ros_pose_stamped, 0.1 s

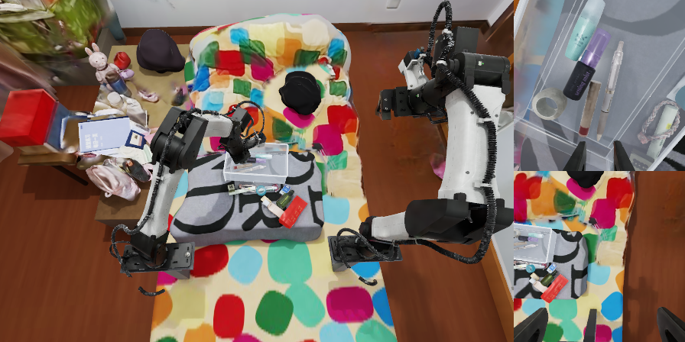R 273 -352 474, 47 1 -88, 1 -100 0, 94. L 382 56 86, 6 -20 -98, -92 -39 3, 23. Camera -174 21 996, 48 -2 -88, -4 -100 0
right_pose: {position: {x: 0.2731, y: -0.3517, z: 0.4742}, orientation: {x: -0.970, y: -0.007, z: -0.242, w: 0.003}}
right_gripper: {position: 0.0940}
left_pose: {position: {x: 0.3818, y: 0.0556, z: 0.0856}, orientation: {x: 0.831, y: -0.547, z: 0.080, w: 0.068}}
left_gripper: {position: 0.0232}

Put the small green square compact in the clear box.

right_pose: {position: {x: 0.2731, y: -0.3517, z: 0.4744}, orientation: {x: -0.970, y: -0.007, z: -0.242, w: 0.003}}
left_pose: {position: {x: 0.3677, y: 0.0652, z: 0.1289}, orientation: {x: 0.897, y: -0.432, z: 0.088, w: 0.047}}
left_gripper: {position: 0.0223}
